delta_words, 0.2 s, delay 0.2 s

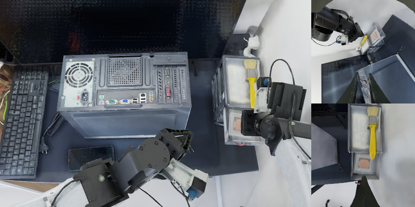R 270 720 247, 4 89 45, 100 -3 -4, 0. L 70 619 167, 67 48 56, -35 88 -33, 25. Camera 952, 0 93 38, 100 0 0

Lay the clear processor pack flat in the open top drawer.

R right 0 L left 12 up 12 tipaway 3 open 1
